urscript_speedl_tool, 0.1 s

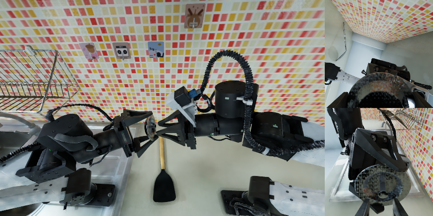R -10 257 194, -96 24 11, 12 2 99, 30. L -39 259 203, 93 -3 37, -16 -94 30, 77. Camera 565, -2 68 73, 100 3 0

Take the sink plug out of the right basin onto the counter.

speedl(in_tool([0.001, 0.004, 0.026, 0.00, 0.00, 0.00]), a=5) # right
rq_move(177) # right
speedl(in_tool([0.000, 0.000, 0.000, 0.00, 0.00, 0.00]), a=5) # left
rq_move(156) # left
